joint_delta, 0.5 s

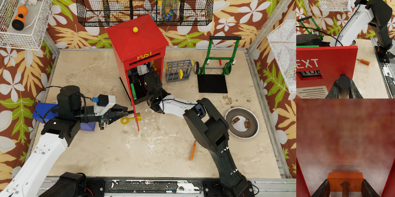R joints 40 134 88 49 14 -1, 531 83 181, 90 43 4, 43 -90 0, 46. L joints -9 64 44 -12 67 30, 246 104 256, 17 -96 -21, -99 -17 0, 16. Camera -5 10 855, 45 2 -89, 1 -100 -2

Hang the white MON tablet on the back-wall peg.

R499507515491499500497 L500500500500500500485
